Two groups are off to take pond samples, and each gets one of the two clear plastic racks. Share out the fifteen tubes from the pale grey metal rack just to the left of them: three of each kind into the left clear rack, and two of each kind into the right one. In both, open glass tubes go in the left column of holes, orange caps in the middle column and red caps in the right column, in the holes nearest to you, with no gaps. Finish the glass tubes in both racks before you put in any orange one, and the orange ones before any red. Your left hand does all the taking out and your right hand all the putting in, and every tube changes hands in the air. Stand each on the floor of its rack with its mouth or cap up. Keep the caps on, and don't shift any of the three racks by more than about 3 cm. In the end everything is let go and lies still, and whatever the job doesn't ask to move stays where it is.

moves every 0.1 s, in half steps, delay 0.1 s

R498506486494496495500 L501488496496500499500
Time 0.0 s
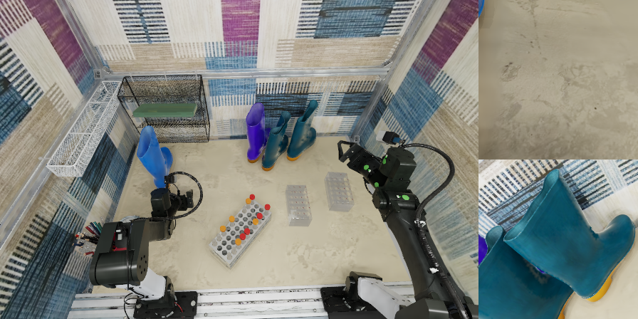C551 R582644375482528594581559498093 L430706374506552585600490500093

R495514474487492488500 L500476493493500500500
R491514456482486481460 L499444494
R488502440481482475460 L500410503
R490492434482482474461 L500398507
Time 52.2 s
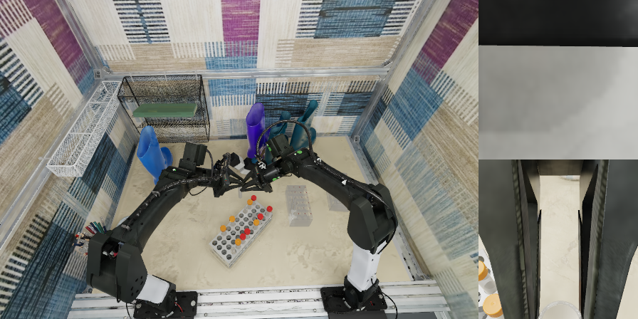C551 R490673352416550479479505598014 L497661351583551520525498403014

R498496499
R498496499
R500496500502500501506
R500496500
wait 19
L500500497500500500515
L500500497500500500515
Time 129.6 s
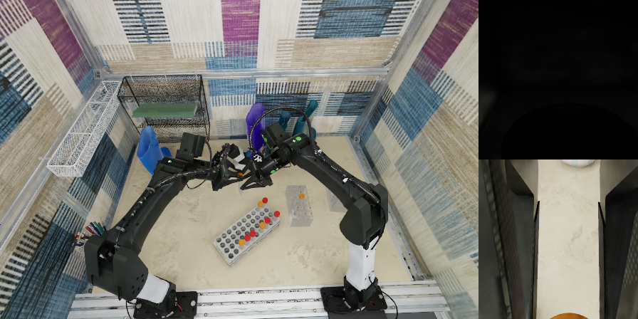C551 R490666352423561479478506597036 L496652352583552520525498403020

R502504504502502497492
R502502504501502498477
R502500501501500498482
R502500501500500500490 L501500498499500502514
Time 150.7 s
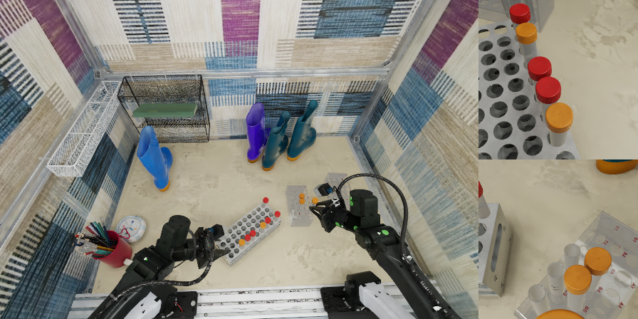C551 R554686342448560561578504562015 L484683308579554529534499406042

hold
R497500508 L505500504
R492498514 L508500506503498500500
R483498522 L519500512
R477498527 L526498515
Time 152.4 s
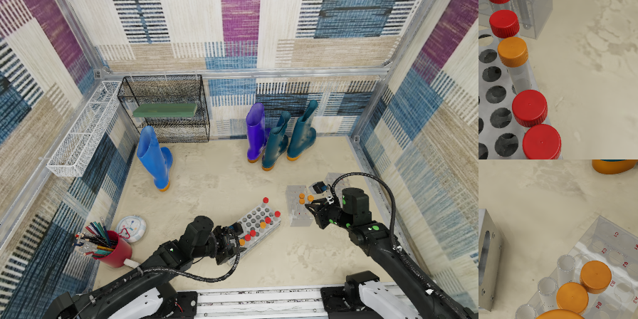C551 R552690346450561562579504561015 L497691312579555528534499406042

R493514500 L504502505
R493514500 L503502502
R493512500 L503502502
R493510500 L500502503
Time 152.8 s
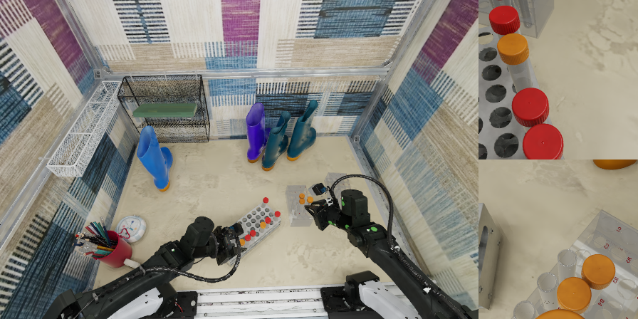C551 R552692346450560562579504561015 L497692312579555528534499406042

R494508498
R494506498
R494504498
R494502498
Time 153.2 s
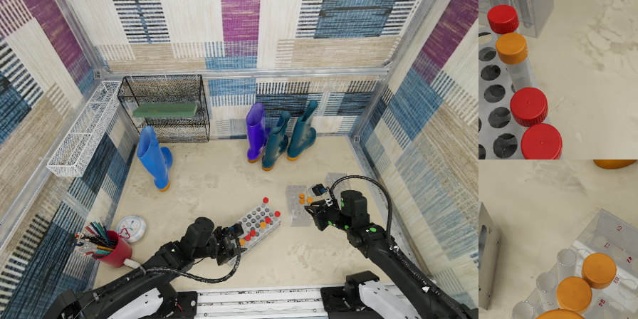C551 R552693346450560562579504561015 L497693312579554529534499406042

R494504498
R494504498
R494504498
R494502498
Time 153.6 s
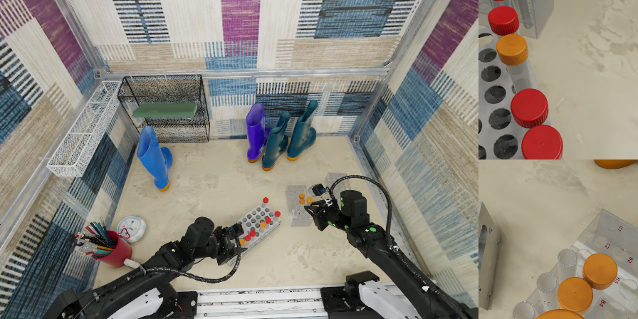C551 R551693346449560562579504561015 L497693312579554529534500406042

hold
hold
hold
hold
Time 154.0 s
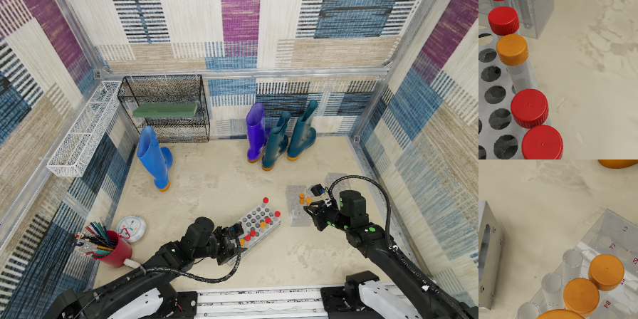C551 R551693346449560561579504562015 L497692312579554529534500406042

R500508503500500497500 L501500498499502502474
R499518504 L501500498499502502474
R498538506499500494500 L501500498499502502486
R499554504499500492500 L500496497
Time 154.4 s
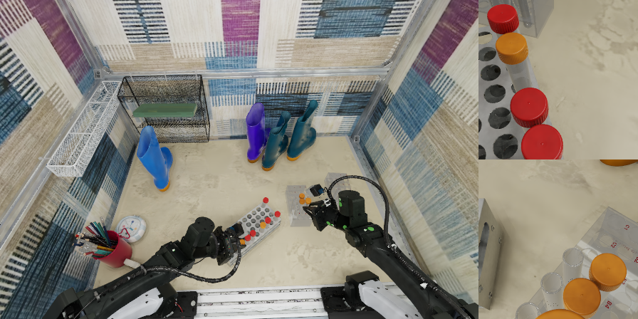C551 R551695346449561560579504562015 L497693312579555528534499406021

R499554504500500490500 L500490497
R500544507503500492500 L498484496
R500524507505500494500 L497472498497500500506
R500512507505500496500 L497458498
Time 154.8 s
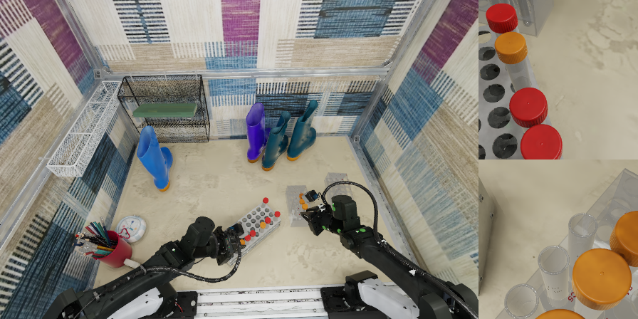C551 R550705345452566558579504562015 L497693312578555528534499406021

R500500507505500496514 L497442498
R501498506504500498508 L495432496499500502500
R503500500 L494428495
R504502495500498497500 L494426495
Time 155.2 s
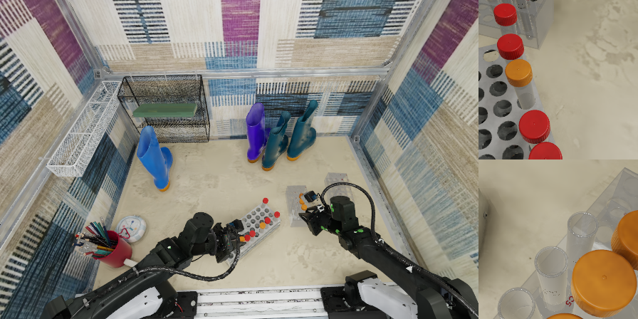C551 R550706346452565559579502562024 L497684312579555528534499406021

R513494480 L490430493
R523482467495498496500 L490432493
R522458461497494498500 L489430494497500500500
R517442460493492500500 L489430494
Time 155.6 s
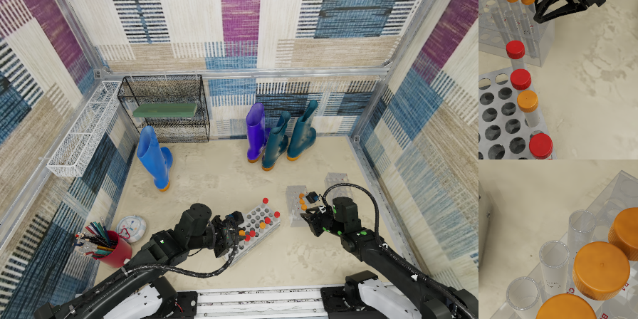C551 R552703344453564560579501562023 L497672312579555528534499406021

R494426475493482502500 L490438500497502500500
R475418486495474504500 L492448504
R463422492495470504500 L491456508
R470446490493474502500 L495470504
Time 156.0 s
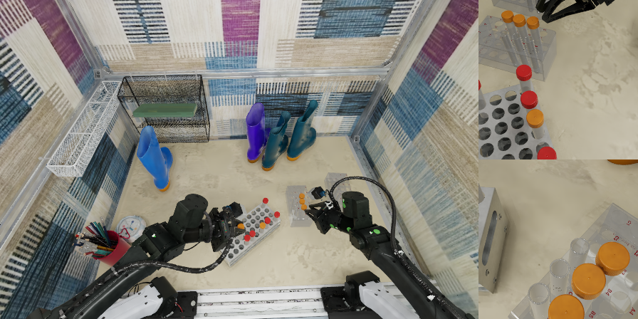C551 R551690343448562559575500566023 L497662313579554528534499406021

R464446491492472504513 L496470509499504502500
R460440493492470504513 L496470515
R452420497497466508507 L495464524500504500500
R458430496498470506500 L497466518
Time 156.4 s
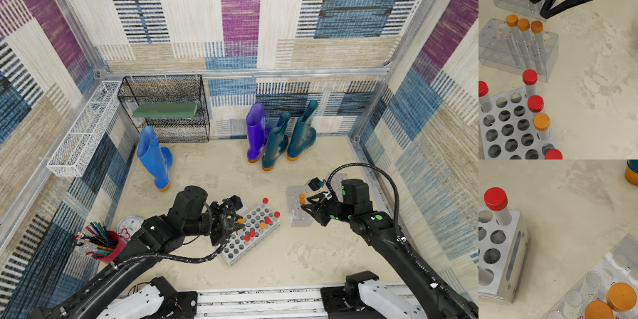C551 R547682345442564551568503574035 L496658316579556527534498406021

R456434492498466506500 L499470522502506497500
R453436492498464506500 L499474527501508498500
R447424497498460509500 L499474537501506498500
R460442493500470507500 L501476526502506497500
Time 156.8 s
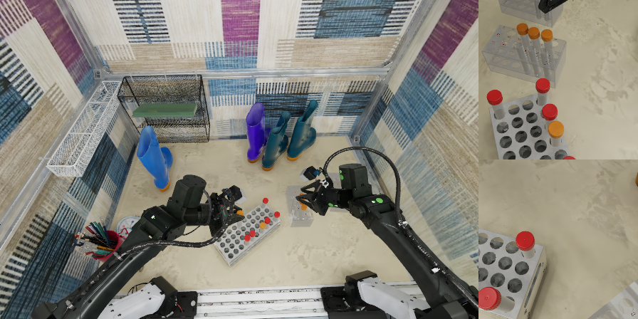C551 R540671347434562543557503582035 L496655321579556526533498406021

R453456492500464507500 L500480530502508497500
R442468494498456509500 L500482543502508497500
R428474503497448510500 L501484561502508497500
R422478504499444512500 L502488564502508497500
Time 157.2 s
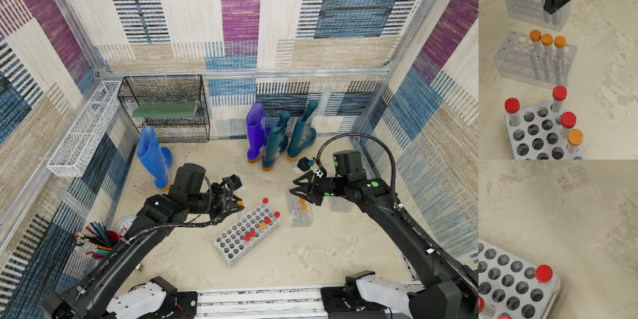C551 R532665350426560532543504590035 L496653328579556525532498405021

R424484498500442513500 L502488560502510497500
R425484496500442513500 L502484560502510497500
R425484496501440516500 L504484561502512497500
R432484494499444514500 L502486557502510497500
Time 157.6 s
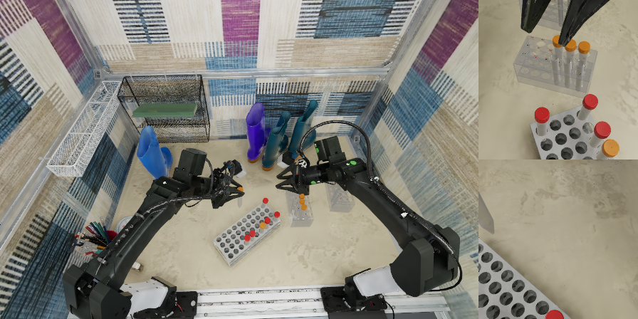C551 R520665354419557512518505598035 L496653340580556524530498405021

R451486485499456512500 L501490536500508497500
R462486481497462510500 L499492522500508497500
R467484480494466511500 L499488514500506497500
R468484486494470511500 L500488517500506497500
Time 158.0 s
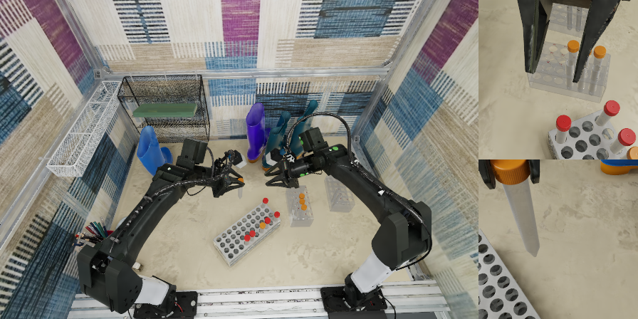C551 R512664356416554496498504600035 L497653347580555522527499404021

R474490485493474510500 L499492514
R480492480491478508500 L499494512
R482488484492480507500 L498494506
R484488488492482507500 L498492506
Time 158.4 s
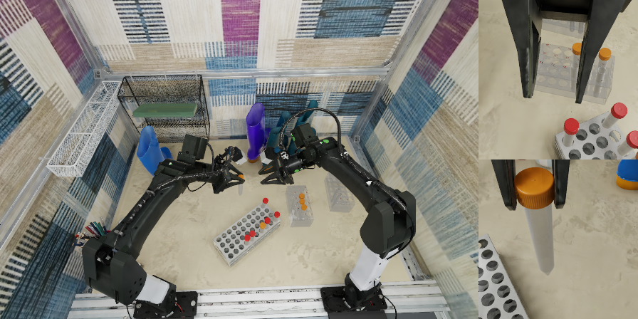C551 R507664356416553488487503599035 L497653350581555521526499403021

R486488489492484507500 L498492506
R486490489491486506500 L498492509
R489492484489488504500 L498492506
R493490482489492504500 L498492503
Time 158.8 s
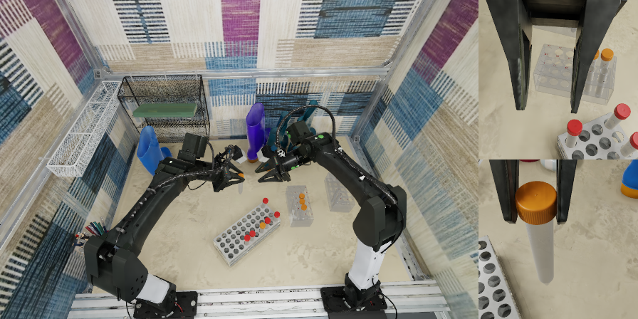C551 R505664358416552484482501598035 L497653351581555521526499403021

R497492480489494504500 L497492500
R499490482489494504500 L498492499
R499490482491494506500 L497492500
R500490483491494506500 L498494499
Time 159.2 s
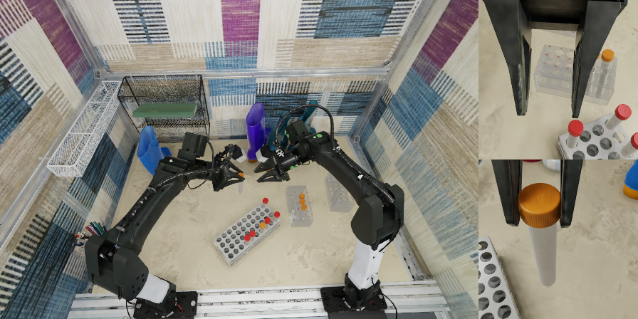C551 R504664358416552483481501598035 L497652352581555521526499403021

R498492486491496506500
R499494492492498504500
R501498496
R500500500
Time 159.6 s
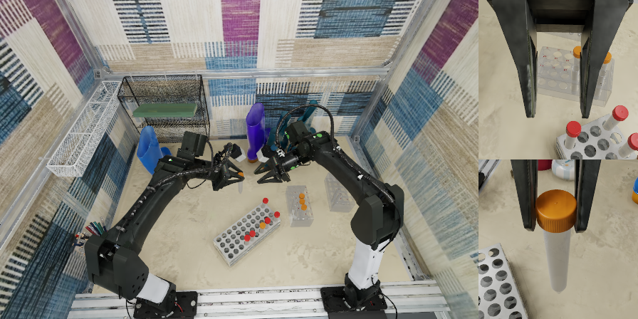C551 R504662356416549479479504598035 L497652351581555520525498403021

hold
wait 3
R498508503503502492500
R493514502504502485500
R465520496506502479500
